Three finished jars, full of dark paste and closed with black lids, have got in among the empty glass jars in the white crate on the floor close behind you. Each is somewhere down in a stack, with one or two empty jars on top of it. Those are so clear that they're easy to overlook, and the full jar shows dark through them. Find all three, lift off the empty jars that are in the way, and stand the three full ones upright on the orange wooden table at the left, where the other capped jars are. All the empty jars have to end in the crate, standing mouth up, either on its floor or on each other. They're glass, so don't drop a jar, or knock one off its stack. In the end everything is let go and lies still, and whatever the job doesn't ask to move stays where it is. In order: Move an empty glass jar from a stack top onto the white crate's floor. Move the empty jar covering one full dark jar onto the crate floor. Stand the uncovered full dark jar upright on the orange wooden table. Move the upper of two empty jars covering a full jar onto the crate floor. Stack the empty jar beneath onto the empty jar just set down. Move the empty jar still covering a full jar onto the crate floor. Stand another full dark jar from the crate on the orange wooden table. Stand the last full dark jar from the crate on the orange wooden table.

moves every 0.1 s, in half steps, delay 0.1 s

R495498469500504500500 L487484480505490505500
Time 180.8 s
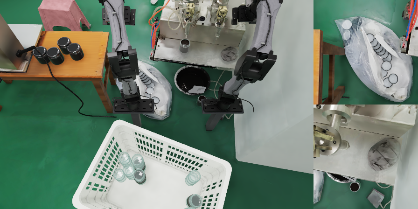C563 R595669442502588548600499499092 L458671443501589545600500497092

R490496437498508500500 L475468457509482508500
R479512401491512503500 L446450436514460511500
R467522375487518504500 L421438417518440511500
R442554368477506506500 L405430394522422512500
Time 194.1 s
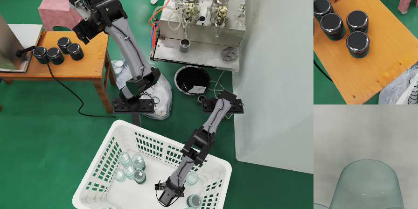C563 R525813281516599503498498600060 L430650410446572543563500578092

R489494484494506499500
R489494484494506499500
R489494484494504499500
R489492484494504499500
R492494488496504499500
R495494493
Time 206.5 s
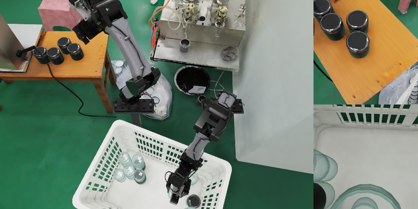C563 R516777269474581447409498541060 L430650410446572543563500578092

R411528511499608506500
R414542526501610506500
R420554543503610505500
R419572557503612505500
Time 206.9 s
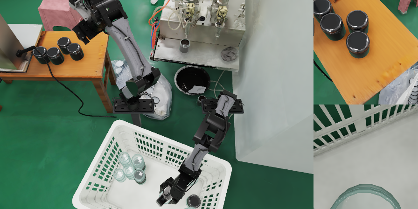C563 R504784266451579464439498579060 L430650410446572543563500578092

R420586565502612502500
R431594561501596504500
R443598557501580504500
R467584549503554505500
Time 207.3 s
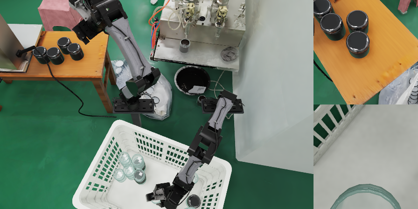C563 R494799268439579487481501598060 L430650410446572543563500578092

R479568539503534505500
R488540534507520505500
R486518522507514507500
R485500518507510507500
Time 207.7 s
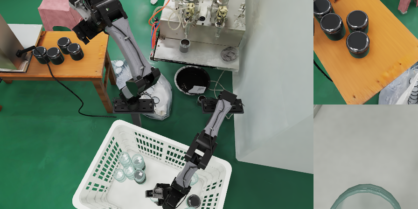C563 R493812271439579495496503600060 L430650410446572543563500578092

R483492517507508507500
R486494524509508506500
R486494524509508506500
R486494524509508506500
R486494524509508506500
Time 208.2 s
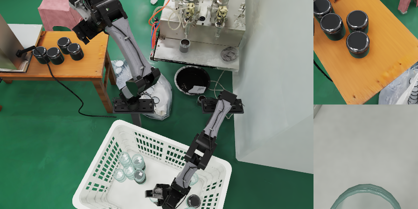C563 R492813270438579495497504600060 L430650410446572543563500578092

R486494524509506506500
R488496520509506506500
R493498517508504503500
R494498511506502501500
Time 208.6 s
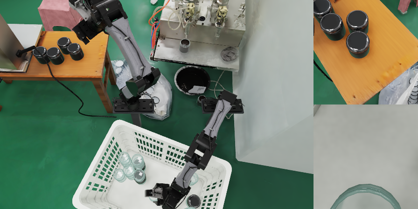C563 R492812271437577498499501600060 L430650410446572543563500578092

R497500508
R497500504
hold
hold
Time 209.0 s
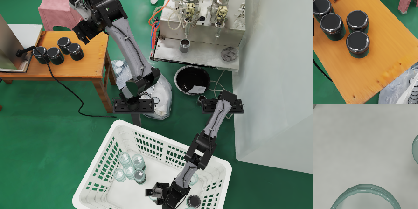C563 R491812272436577500500499600060 L430650410446572543563500578092

hold
hold
hold
hold
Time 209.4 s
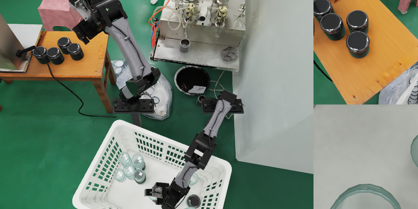C563 R491812273436577500500499600060 L430650410446572543563500578092

hold
R500502498
R500504498
R500506500500500500519
R502508500500500500519
R504508503500500500512
R505512505
